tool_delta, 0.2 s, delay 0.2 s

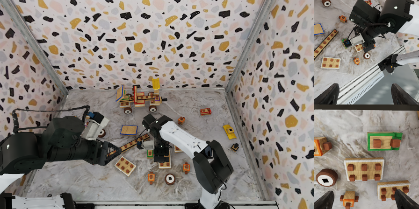R -2 811 360, 0 100 0, 1 0 100, 93. L -172 540 254, 61 71 35, 77 -44 -45, 77. Camera 907, -2 77 63, 100 3 0

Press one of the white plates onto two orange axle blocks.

R503503507499503497501 L500500500500500500501
